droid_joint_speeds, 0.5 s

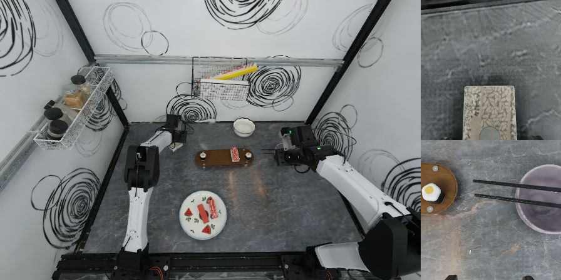R joints 9 83 67 -40 3 3, 371 -247 176, 56 4 -83, 10 -99 3, 49. L joints -7 143 112 -20 0 1, 618 227 21, 63 -7 -77, -12 -99 -1, 58. Camera -57 67 800, 64 -2 -77, -1 -100 1

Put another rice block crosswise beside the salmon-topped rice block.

[-0.07, -0.04, -0.01, -0.04, -0.04, -0.07, 0.46, 0.00, 0.01, 0.00, 0.01, 0.00, 0.00, 0.36]
